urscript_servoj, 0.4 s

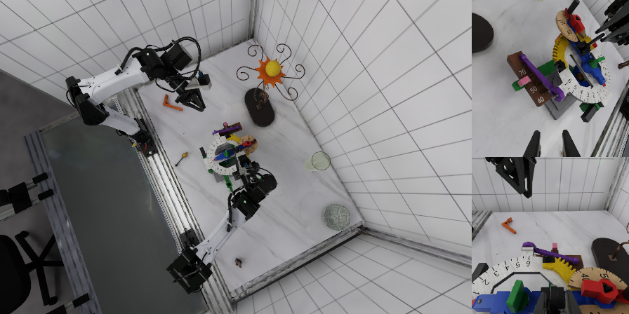R joints 19 100 70 1 -63 -29, 370 -21 220, 8 97 -23, 100 -8 2, 17. L joints 7 83 77 -63 50 26, 321 211 240, 31 -73 -61, -59 -65 48, 19. Camera 297 -149 976, 8 16 -98, 89 -45 0
servoj([0.3320, 1.7529, 1.2291, 0.0105, -1.0985, -0.4995]) # right
rq_move(212) # right
servoj([0.1145, 1.4549, 1.3487, -1.0914, 0.8684, 0.4490]) # left
rq_move(205) # left

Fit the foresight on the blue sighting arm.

servoj([0.2706, 1.7115, 1.2263, -0.1238, -1.1408, -0.5777]) # right
rq_move(217) # right
